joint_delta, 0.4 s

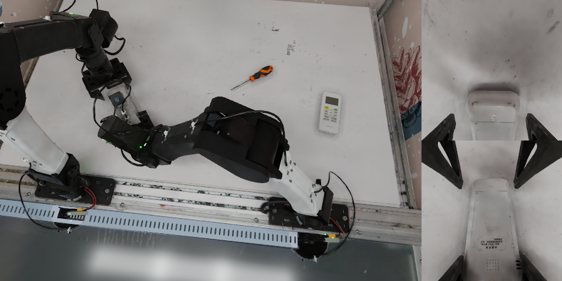R joints 77 130 78 9 34 27, 210 205 14, 67 47 -57, 58 -81 1, 56. L joints -7 99 62 -53 1 -44, 289 266 31, -1 0 -100, 59 -81 0, 72. Camera -114 -67 719, 38 4 -93, 11 -99 0

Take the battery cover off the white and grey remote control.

R500500500500500500489 L501517501514500500499
